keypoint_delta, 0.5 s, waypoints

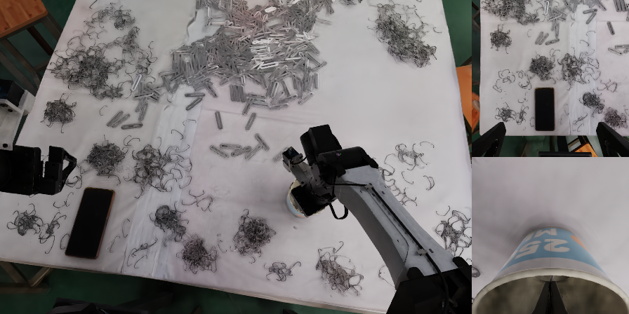R 185 716 157, 0 100 -2, 87 1 50, 3. L -308 462 169, 5 89 45, 99 1 -13, 95. Camera 761, 1 93 35, 100 -1 0

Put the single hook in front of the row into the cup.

R498506509486499495512499510 L500500500
